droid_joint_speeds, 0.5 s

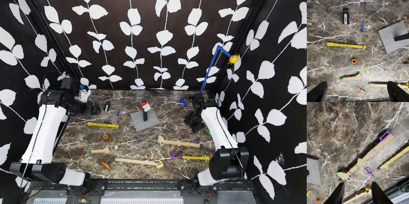R joints 4 87 81 -78 -5 60, 280 -268 173, 9 9 -99, -82 -55 -13, 43. L joints -3 84 103 -85 5 -4, 307 277 292, 40 -10 -91, 0 -99 11, 93. Camera -118 -48 892, 64 -1 -77, 0 -100 1

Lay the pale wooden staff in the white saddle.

[-0.26, 0.16, -0.39, 0.26, -0.25, 0.63, 0.55, 0.00, 0.00, 0.00, 0.00, 0.00, 0.00, 0.00]
